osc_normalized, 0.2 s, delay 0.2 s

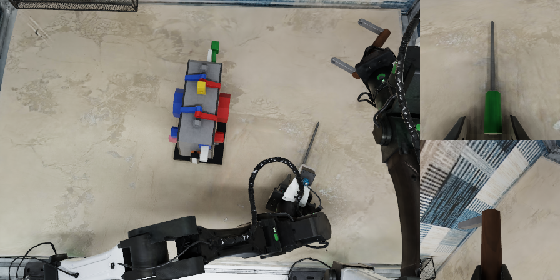R 444 -327 293, 86 -5 -50, -41 -65 -64, 17. L 241 -224 21, 80 -29 -52, -35 -94 -1, 36. Camera 33 -11 1002, 30 0 -95, 3 -100 1

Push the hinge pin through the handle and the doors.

[0.000, 0.000, 0.000, 0.000, 0.000, 0.000, 1.00, 0.005, 0.002, -0.004, 0.000, 0.000, 0.000, 0.24]
